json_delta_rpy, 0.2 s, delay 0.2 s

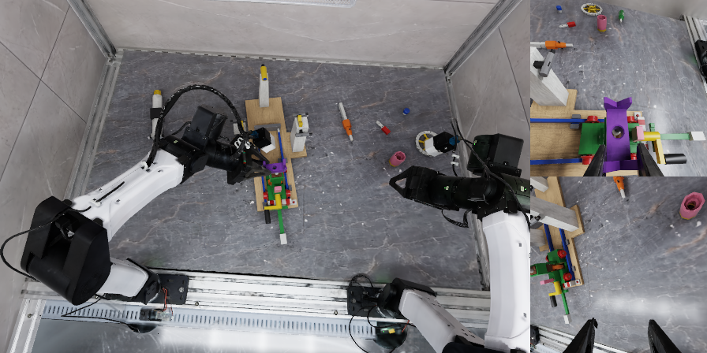R 253 -286 198, 37 36 -86, -7 -91 -41, 47. L 294 27 151, 5 -83 -55, -98 -16 15, 26. Camera 23 20 829, 34 1 -94, 6 -100 1

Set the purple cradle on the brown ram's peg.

{"left": {"rotation": {"roll": 0.0, "pitch": -0.2, "yaw": 0.0}, "grip": 0.14}}
